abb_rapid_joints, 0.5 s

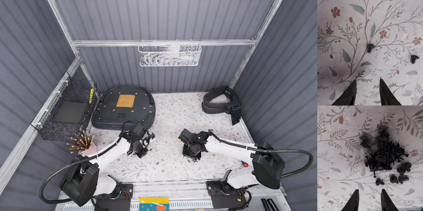R joints 48 83 49 -50 0 67, 167 -117 49, 8 9 -99, -31 -95 -11, 33. L joints -32 76 43 -44 9 16, 199 152 52, 12 -24 -96, -76 -65 6, 33. Camera -126 63 881, 64 -1 -77, -3 -100 -1
T_ROB_R: MoveAbsJ [48.0,82.8,49.0,-49.9,0.5,66.7], vmax, fine, tool0;
T_ROB_R: g_MoveTo 32.6;
T_ROB_L: MoveAbsJ [-31.9,76.4,43.1,-43.6,9.0,16.2], vmax, fine, tool0;
T_ROB_L: g_MoveTo 32.9;

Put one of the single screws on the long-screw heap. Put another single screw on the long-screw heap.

T_ROB_R: MoveAbsJ [60.5,95.8,60.4,-50.6,4.6,80.6], vmax, fine, tool0;
T_ROB_R: g_MoveTo 33.1;
T_ROB_L: MoveAbsJ [-13.9,70.0,34.7,-42.2,14.3,44.2], vmax, fine, tool0;
T_ROB_L: g_MoveTo 33.5;
